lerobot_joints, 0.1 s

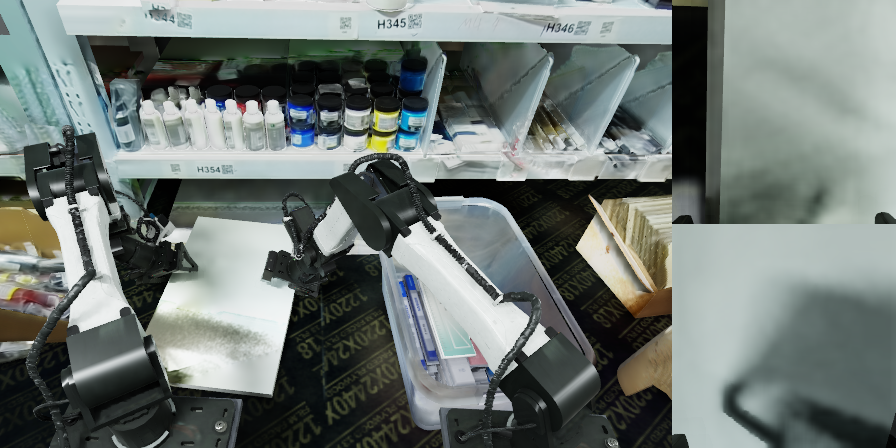R joints 37 171 106 5 -14 43, 426 136 59, 25 49 -83, 3 -86 -50, 84. L joints 31 169 106 -25 36 27, 440 373 66, 32 -50 -81, -4 -86 51, 83. Camera -210 17 844, 73 0 -68, 3 -100 3
{"right_j1.pos": 36.6, "right_j2.pos": 170.9, "right_j3.pos": 106.1, "right_j4.pos": 5.3, "right_j5.pos": -14.3, "right_j6.pos": 42.6, "right_grip.pos": 89, "left_j1.pos": 30.5, "left_j2.pos": 168.8, "left_j3.pos": 106.0, "left_j4.pos": -25.5, "left_j5.pos": 36.2, "left_j6.pos": 27.1, "left_grip.pos": 89}

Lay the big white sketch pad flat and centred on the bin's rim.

{"right_j1.pos": 37.7, "right_j2.pos": 168.1, "right_j3.pos": 100.0, "right_j4.pos": 10.5, "right_j5.pos": -10.0, "right_j6.pos": 46.3, "right_grip.pos": 87, "left_j1.pos": 30.1, "left_j2.pos": 171.0, "left_j3.pos": 111.7, "left_j4.pos": -33.6, "left_j5.pos": 34.5, "left_j6.pos": 32.5, "left_grip.pos": 87}
